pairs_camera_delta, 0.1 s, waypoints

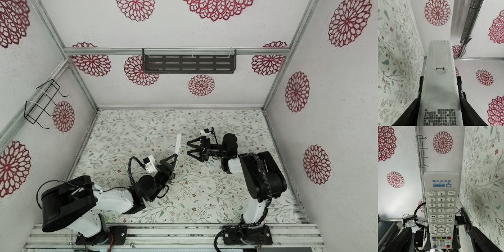R 5 103 827, -100 -6 6, 0 65 76, 75. L -61 149 790, 53 -65 55, 0 -64 -77, 49. Camera 887, 0 -64 -77

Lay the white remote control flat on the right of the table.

R: position x=-14 y=+0 z=+1 rotation rx=-0.2 ry=+0.2 rz=-0.1 grip=+1 | L: position x=+1 y=+2 z=+1 rotation rx=-0.5 ry=-0.4 rz=+0.5 grip=-43
